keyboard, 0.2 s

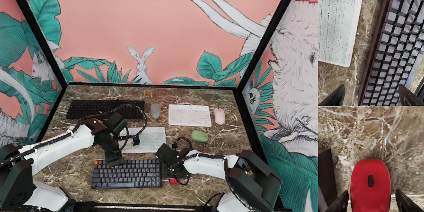R 90 847 295, -1 98 20, 100 0 5, 71. L -158 762 340, 19 98 5, 30 -1 -95, 81. Camera 869, 2 77 63, 100 -2 0

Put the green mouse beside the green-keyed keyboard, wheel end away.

R> r29 w1
